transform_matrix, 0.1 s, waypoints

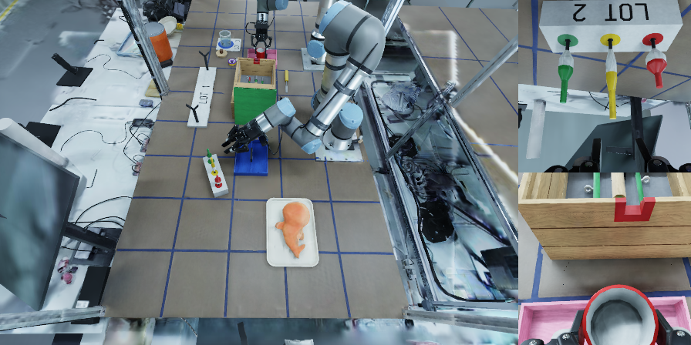R 427 -295 92, 2 59 -81, 100 -3 0, 58. L 576 578 224, 81 32 -49, -37 93 0, 33. Camera 455 1131 1014, -2 -48 -87, -100 -1 3
right matrix: 0.024 0.999 0.022 0.427 0.809 -0.032 0.587 -0.295 0.587 0.004 -0.809 0.092; gripper: 0.058
left matrix: -0.458 -0.366 0.810 0.576 -0.183 0.931 0.317 0.578 -0.870 -0.003 -0.494 0.224; gripper: 0.033

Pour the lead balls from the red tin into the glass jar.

right matrix: 0.032 0.999 0.028 0.425 0.806 -0.043 0.590 -0.294 0.591 0.004 -0.807 0.092; gripper: 0.018
left matrix: -0.459 -0.363 0.811 0.576 -0.182 0.932 0.315 0.578 -0.870 -0.003 -0.494 0.224; gripper: 0.032
